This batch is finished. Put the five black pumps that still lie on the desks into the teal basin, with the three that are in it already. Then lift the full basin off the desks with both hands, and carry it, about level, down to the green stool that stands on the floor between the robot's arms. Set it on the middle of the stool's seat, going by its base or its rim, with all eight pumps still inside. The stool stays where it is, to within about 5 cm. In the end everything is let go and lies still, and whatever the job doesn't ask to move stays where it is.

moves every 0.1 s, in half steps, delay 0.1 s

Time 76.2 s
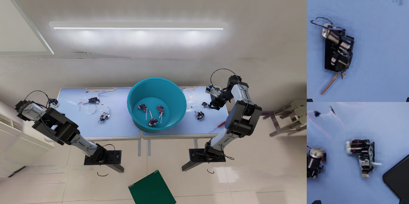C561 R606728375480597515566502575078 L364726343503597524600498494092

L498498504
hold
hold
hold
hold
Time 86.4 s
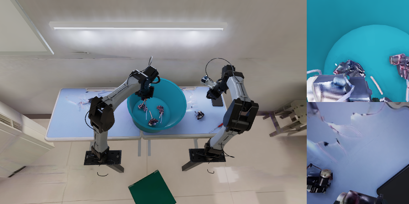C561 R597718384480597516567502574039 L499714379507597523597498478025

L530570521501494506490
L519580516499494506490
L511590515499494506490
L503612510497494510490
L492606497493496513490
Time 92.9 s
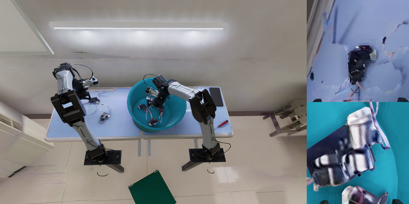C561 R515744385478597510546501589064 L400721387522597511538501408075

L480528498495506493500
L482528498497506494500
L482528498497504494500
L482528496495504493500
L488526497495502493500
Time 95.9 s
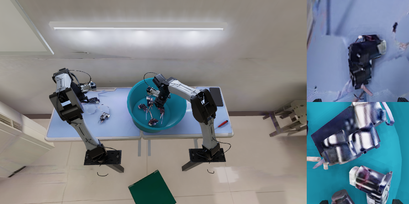C561 R519737381484599504550505586064 L396734387524597509535500406075

R503380514517526512500 L522532504
R516386503513534507500 L523536508
R522390498512534505500 L525536508
R530392501513542507516 L528536505
R538398497513548507516 L526534506
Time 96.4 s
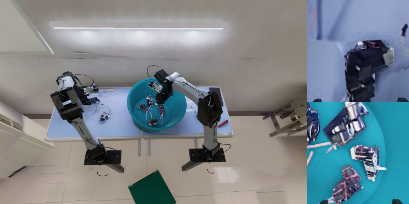C561 R522721380484598511566503575076 L398742388524597508536499407075

R553414491511554507508 L522526506
R564430486512558505500 L520520504
R574454483508560503500 L518510506
R582468483506562501500 L516504505
R584474485506564501500 L516502505
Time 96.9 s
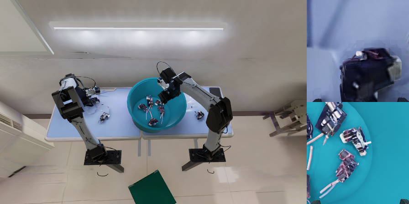C561 R533715374489598517587501550080 L399745387524597508536499407075

R582472485508562501500 L516502505
R580472485510562503500 L516502505498500500460
R580472485510562503500 L515502507498500500460
R578474485510562501500 L511502507500500500460
R578474485510562501500 L506500505500500500465
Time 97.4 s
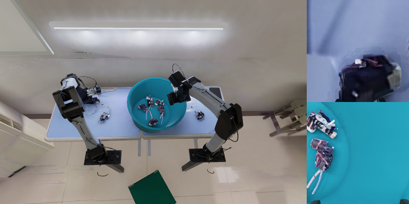C561 R545714370496598520598500520080 L401746388525597507536498407025

R580478481508562501500 L500498502500500500476
R582480479506562501500 L500498502500500500476
R580484479506562499500 L500498502500500500476
R578488479506560499500
R576494479508560499500
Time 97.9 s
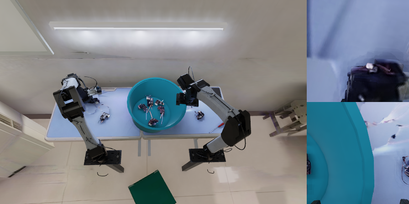C561 R558714365504598521599500485080 L401746388525597507536498407025

R574498479508560499500
R570504478506562497500 L500472502
R568508482506562497500 L498448504
R560508485508556497500 L495420508
R553506487508550499500 L492400517510502503490
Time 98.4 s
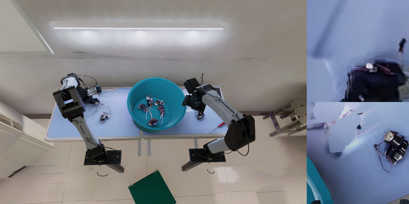C561 R570719360513598516586497449080 L402741387527596503536492407025

R547504492510544499500 L492388517512500505490
R536498497510532499500 L492408517514500505490
R534500497510530497500 L492404517515500507490
R532500497510530497500 L495400514514500505490
R534502497508530497500 L493396513516500505490
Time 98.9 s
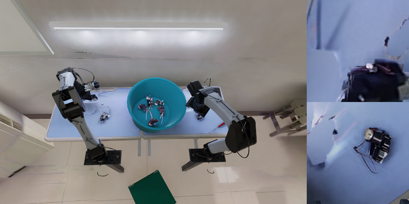C561 R575723357516598514575497434080 L401729387528596501536491407025

R532500499508528497500 L493402515517502508490
R528496501508524497500 L495414510515502507490
R524492502508518497500 L495428510514500505490
R524494502508518497500 L497442508514500505490
R526498500508520497500 L497452506514500505490
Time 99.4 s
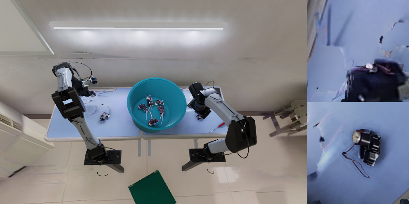C561 R578725357517598512568497427080 L401723388527596503536492407025

R528500499508522497500 L498456504512500505490
R528498499508522497500 L498456504512502505490
R528496501508522497500 L498456504512502505490
R526496500508520497500 L498460504512500505490
R524496500508518497500 L498470504510500505490
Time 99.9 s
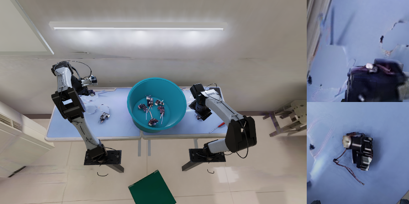C561 R580728355519598510559497420080 L401718389525597507536497407025

R522492502508514497500 L500486502
R518488504508510497500
R516486505508508497500 L500506500
R516486505509506495500 L500506500
R516486505509506495500 L500506500
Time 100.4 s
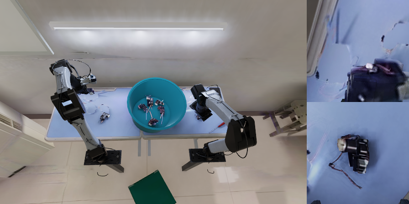C561 R581728355519598510557497418080 L401716389524597508536499407025

R516486505508506497500 L500506500
R512488503506504497500 L500506498
R508492501 L500506498
R504496500 L500506498
L500506498
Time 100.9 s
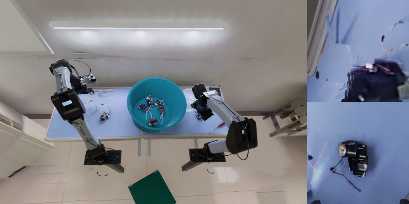C561 R583727356521597513555499417080 L401716389524597508536499407025

L500506498
L500506498
L500506498
R502518500 L521500492
R506536501 L542496484498498500490
R510556501 L564488476498496502490
R512566499 L573472472500492504490
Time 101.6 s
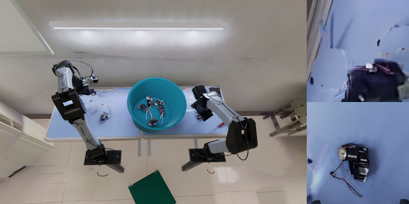C561 R584732357521597516554502416080 L408717386525597505535496406025

R512572499494496499500 L573466472501490506490
R514574497490496499500 L571472470499486506490
R512564497490496499500 L569478470497486506490
R508556497490494499500 L569482468497484506490
R504542496492494499500 L569482470497484506490
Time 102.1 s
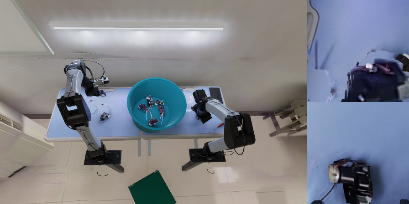C561 R587743358522596515553502415080 L425712381522597506538498407025

R502532496492494499500 L569480468497484506490
R500522496494494499500 L569482470497484506490
R500516496494496501500 L569484472497484506490
R500514496494496501500 L567488472497484506490
R498514496494496501500 L567492472497484506490
